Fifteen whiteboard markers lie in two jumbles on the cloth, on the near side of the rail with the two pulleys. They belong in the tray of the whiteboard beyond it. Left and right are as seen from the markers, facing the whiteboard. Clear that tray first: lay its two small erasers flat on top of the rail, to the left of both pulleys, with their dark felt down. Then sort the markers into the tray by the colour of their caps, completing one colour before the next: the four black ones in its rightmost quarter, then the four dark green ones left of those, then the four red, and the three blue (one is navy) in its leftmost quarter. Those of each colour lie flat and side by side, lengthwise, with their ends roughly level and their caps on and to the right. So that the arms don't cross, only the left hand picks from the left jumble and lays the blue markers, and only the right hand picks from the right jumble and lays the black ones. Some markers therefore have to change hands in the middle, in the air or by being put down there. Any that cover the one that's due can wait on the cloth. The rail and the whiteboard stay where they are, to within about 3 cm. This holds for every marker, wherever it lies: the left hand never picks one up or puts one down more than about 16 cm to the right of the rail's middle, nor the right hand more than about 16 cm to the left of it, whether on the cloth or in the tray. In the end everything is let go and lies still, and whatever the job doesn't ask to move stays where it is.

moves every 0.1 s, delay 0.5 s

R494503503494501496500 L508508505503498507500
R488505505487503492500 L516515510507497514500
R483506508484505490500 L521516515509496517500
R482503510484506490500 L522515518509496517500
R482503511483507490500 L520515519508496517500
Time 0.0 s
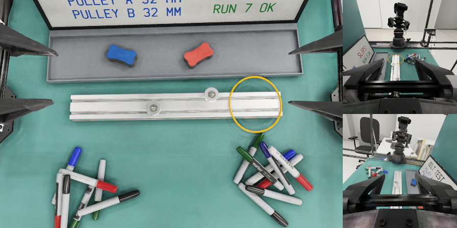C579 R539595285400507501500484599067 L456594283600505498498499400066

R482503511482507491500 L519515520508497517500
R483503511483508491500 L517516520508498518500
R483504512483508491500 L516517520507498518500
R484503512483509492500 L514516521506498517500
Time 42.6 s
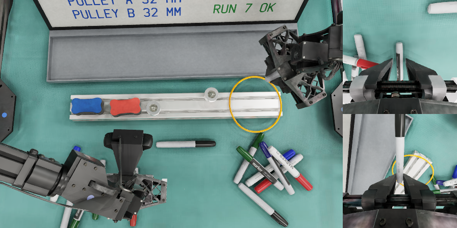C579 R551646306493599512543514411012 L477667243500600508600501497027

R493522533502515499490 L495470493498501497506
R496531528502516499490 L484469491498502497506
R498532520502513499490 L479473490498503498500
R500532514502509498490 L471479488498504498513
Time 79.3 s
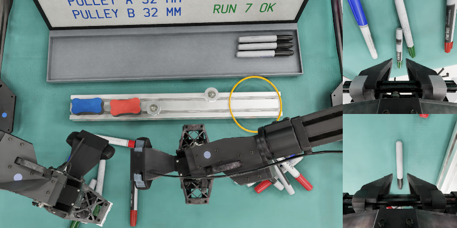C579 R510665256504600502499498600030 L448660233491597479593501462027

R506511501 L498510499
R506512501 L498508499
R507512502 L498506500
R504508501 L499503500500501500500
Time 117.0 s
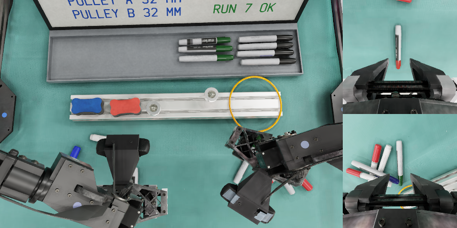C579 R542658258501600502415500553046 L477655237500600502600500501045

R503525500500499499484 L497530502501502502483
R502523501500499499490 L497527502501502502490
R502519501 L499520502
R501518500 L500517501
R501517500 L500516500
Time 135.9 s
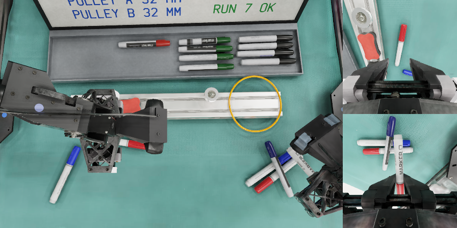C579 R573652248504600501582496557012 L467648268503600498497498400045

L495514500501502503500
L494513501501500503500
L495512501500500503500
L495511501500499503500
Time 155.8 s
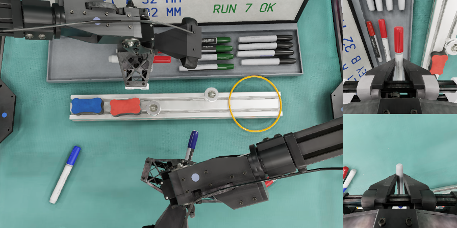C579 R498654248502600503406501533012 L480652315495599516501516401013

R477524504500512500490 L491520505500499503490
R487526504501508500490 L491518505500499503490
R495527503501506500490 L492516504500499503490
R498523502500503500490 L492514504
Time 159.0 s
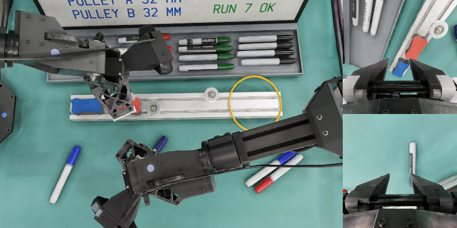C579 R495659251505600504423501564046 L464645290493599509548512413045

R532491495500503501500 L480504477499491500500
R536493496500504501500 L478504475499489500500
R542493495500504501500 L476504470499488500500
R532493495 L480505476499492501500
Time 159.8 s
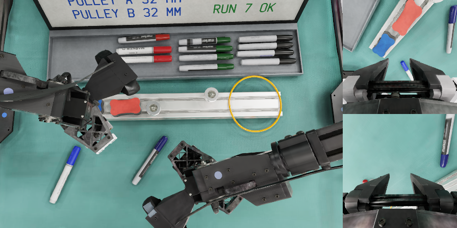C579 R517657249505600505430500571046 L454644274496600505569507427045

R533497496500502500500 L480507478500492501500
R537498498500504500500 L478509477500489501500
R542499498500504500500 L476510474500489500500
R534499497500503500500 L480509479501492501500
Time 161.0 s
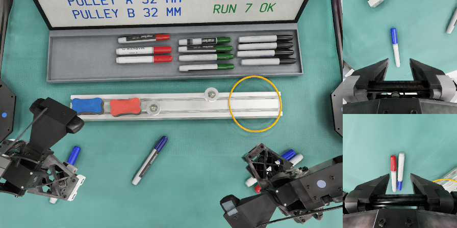C579 R549656247505600505440499580046 L440647250503600500590498456045

R512503500 L491516500503498503500
R512504500 L491516500503498503500
R510503501 L492513502503499504500
R507502501 L492511503503500504500
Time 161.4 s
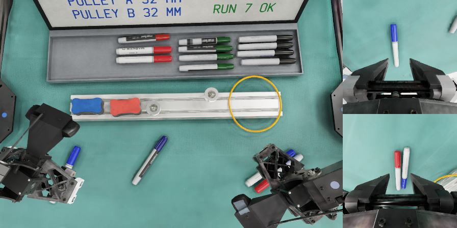C579 R553657247504600505442499581046 L439650248504600500592497460045

R505502501 L492510505503500504500
R504502501 L493509505502500503500
R504502501 L493509505502500503500
R504502501 L493509505502500504500
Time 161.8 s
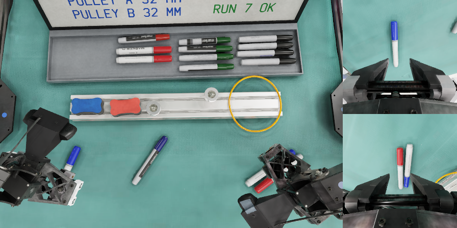C579 R556658247504600505442499581046 L438652247504600500593496462045

R503501500 L495507503502500503500
L497505502
L498503502
L499501501
hold
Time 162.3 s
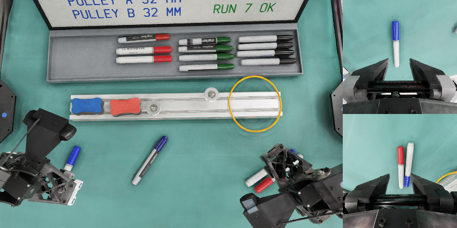C579 R556658247504600505442499581046 L437653247502600501593499463045

hold
hold
R501512501500501499476
R503525502501500498476
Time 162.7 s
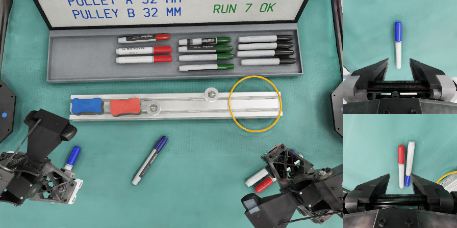C579 R557658247505600505442499581046 L436654248501600502593500463045

R504527502501500498485
R503522502
R502516502
R502515502
R503514502
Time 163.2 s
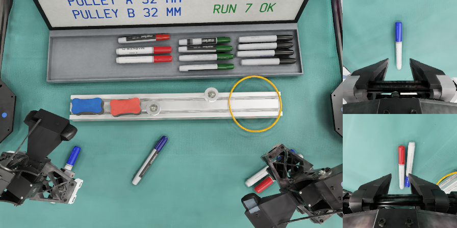C579 R557661247505600505442499581024 L436654248501600502593500463045

R502513501
R501511502
R503512501
R503509501
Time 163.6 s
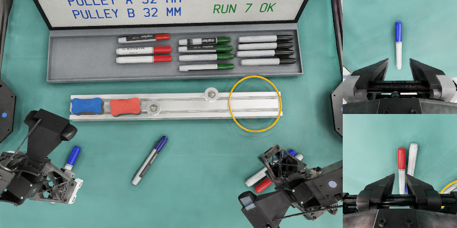C579 R557667247505600505442499581022 L436654248501600502593500463045

R502506501
R502504501
R501503501
R501502501500500500479
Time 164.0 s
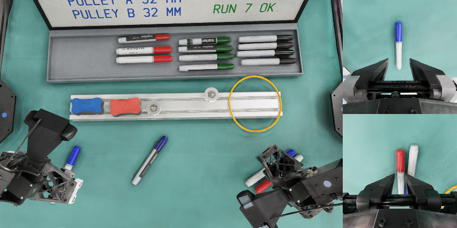C579 R557670247505600505442499582022 L436654248501600502593500462045

R501501501500500500479
R501501501500500500488
R501501501500500500488
R501497501500500500488
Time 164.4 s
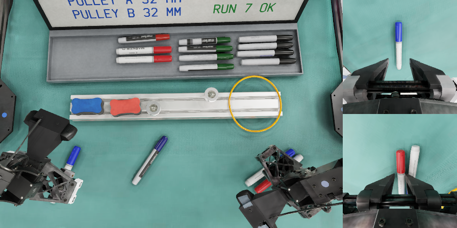C579 R557670247505600505442499582022 L436654248501600502593500462045

R500492500
R500479500
R498467499499500502490
R496456498498500504490
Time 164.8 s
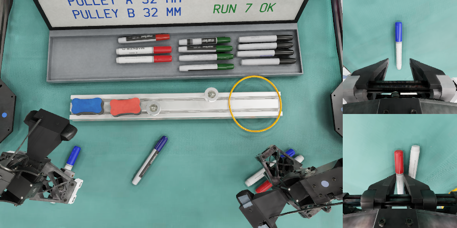C579 R558670248505600505442499582013 L436654248501600502593500462045

R494450496497500505490
R495464496497499504490
R496481497
R497493498
R496496498
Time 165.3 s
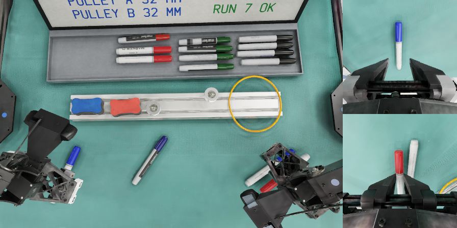C579 R558662248505600504442499582013 L436654248501600502593500462045

R496496498
R496496498
R496496498
R497498499
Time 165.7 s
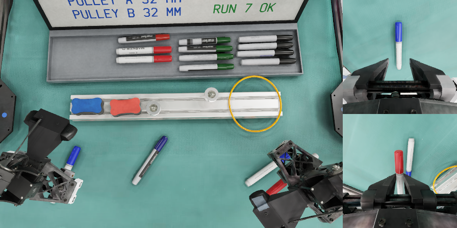C579 R558654248502600503442499582013 L436654248501600502593500462045

hold
hold
hold
R500500500500524500490 L499514500499500500485
R500500500500547499490 L498529500499501501485
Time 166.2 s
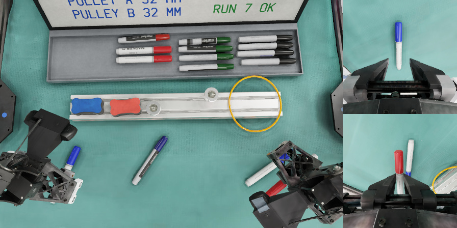C579 R557653247501600502442499581013 L436654248501600502593500462045

R500500500500560499490 L496533501500501502491
R500500500500562500490 L495529503
R500500500500563500490 L495521504
R500501501500562500490 L495516503
R500501502500562500490 L495513504
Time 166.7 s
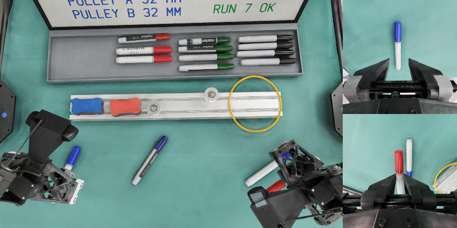C579 R557653247502600502475498597013 L437659247501600501592499462031

R500501502500562500490 L494511504
R501501502501563499490 L494509504
R502502503501563499490 L495506504
R501502503501563499490 L495504503
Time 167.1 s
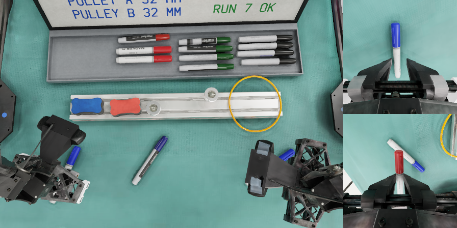C579 R558653248503600501552498585013 L437666247501600501592500461031

R501502503501562499490 L496503503500499500500
R492495512500545500490 L495502503500499501469
R482489521500528501490 L495501503500500501469
R480487523500517501490 L497500503500500500482
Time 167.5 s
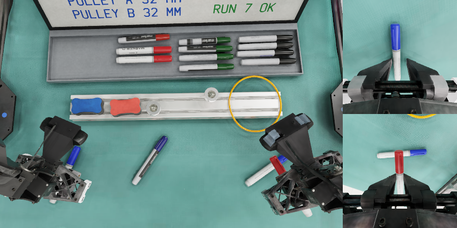C579 R559652247503600500598497521013 L437667247501600501592500461031

R477490526500514501490 L497500503500500500487
R474493527500514501490 L497500502500500500487
R472494529500515501490 L497500503500500501487
R472499531501515500490 L497497503
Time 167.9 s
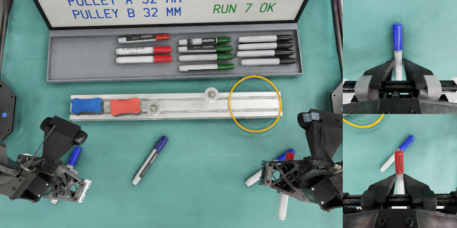C579 R556650250502600498595498470013 L436668247501600501592500461013

R472502531501515500490 L498495502
R472503530501515500490 L499493501
R472503531501515500490 L500484501
R471504531500516500490 L501477500
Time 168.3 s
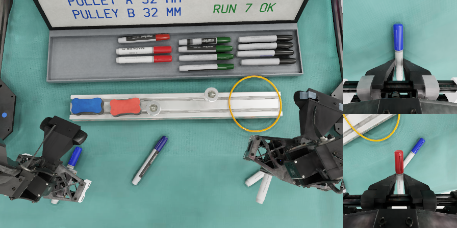C579 R547647257498600497590500457013 L436668247501600501592500461013

R471503530500515500490 L502473499
R472504530500515500490 L504469498
R471503530501515501490 L505465498
R472503530501515501490 L506465497
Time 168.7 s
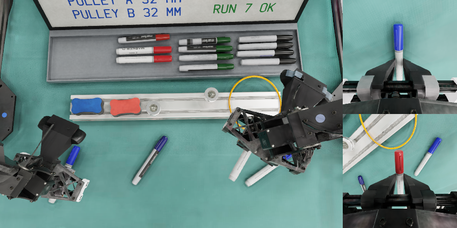C579 R536646268496600497580502440013 L435665248499600502592501461013

R472503531501515501490 L506476497
R471503531501516500490 L505487498
R472503530501515500490 L505493498
R472503531501515500490 L506495498
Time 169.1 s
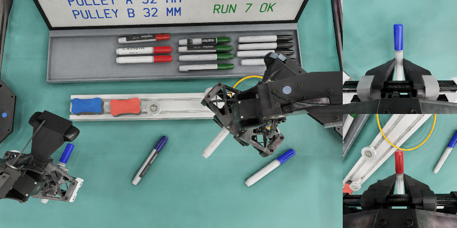C579 R526647276494600498570503429013 L434657248499600502592502461013

R472502531501515501490 L506495497
R473502531501515501490 L506495497
R472502531501515501490 L505496498
R471502531501515501490 L502498499
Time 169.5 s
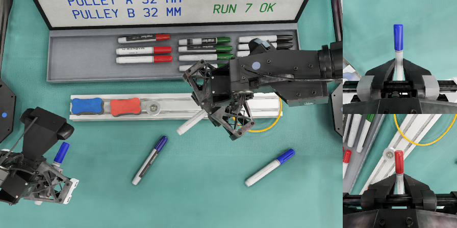C579 R514647286492600500555505416013 L434652248499600502592502461013

R472501530501515500490
R472504531502515500490
R472506531502515501490
R474508530502514501490
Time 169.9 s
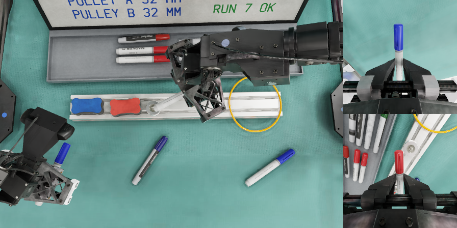C579 R504647296490599502539506408013 L436651248500600501592501461013

R479517527501515501490
R483527523501516500490
R487529519502515500490
R493532513502511499490
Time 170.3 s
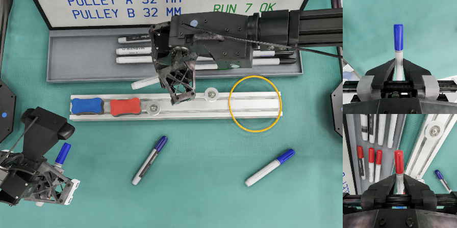C579 R493649305489599505523508403013 L436651248500600501592500461013

R497533509501507499490
R500528506500504499490
R501522506
R502515506
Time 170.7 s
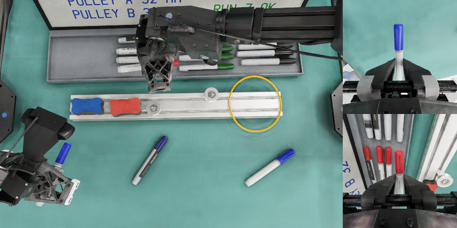C579 R487657311491599508507509401013 L436651248500600501592500461013

R503512505
R504511504
R504512504
R505512504500502498490
